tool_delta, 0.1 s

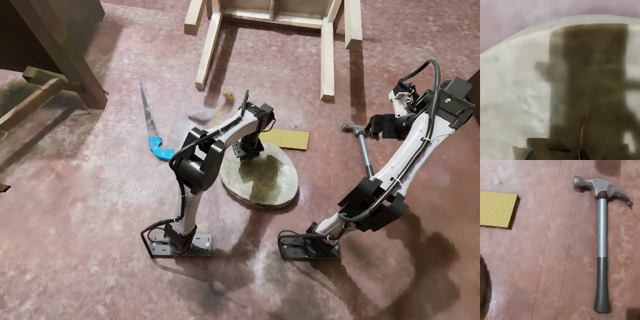R 438 605 437, 0 87 49, 100 1 0, 92. L 40 838 463, -6 100 -5, 94 7 34, 25. Camera 915, 2 88 48, 100 -2 0

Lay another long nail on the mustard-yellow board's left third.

R500500500500500500500 L497515488494500502501
